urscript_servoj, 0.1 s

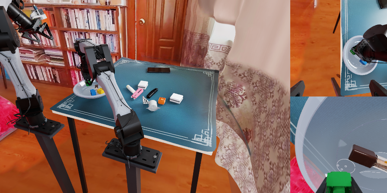R joints 51 151 146 -70 0 91, 355 204 44, 16 20 -97, -63 -73 -25, 31. L joints 42 86 105 -89 30 32, 272 359 303, 55 -18 -82, 0 -98 21, 95. Camera -377 -416 515, 79 29 -54, 34 -94 0
servoj([0.8865, 2.6272, 2.5399, -1.2282, -0.0062, 1.5899]) # right
rq_move(172) # right
servoj([0.7285, 1.5072, 1.8361, -1.5612, 0.5191, 0.5656]) # left
rq_move(0) # left

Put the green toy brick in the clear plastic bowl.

servoj([0.8937, 2.6126, 2.4540, -1.1499, 0.0009, 1.5965]) # right
rq_move(255) # right
